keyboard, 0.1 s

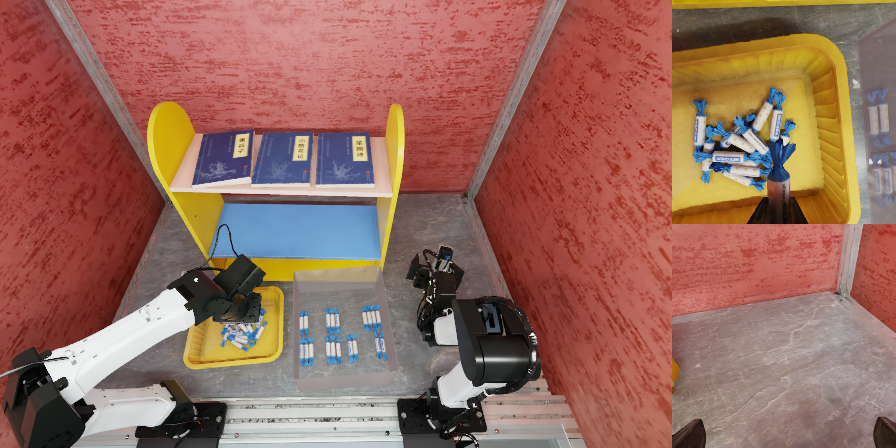R 275 772 494, 20 23 95, 98 5 -22, 93. L -223 744 330, 4 95 32, 100 -3 -5, 11. Camera 887, -1 77 63, 100 1 0

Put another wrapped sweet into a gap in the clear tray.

L> a2 f1 w1 x5
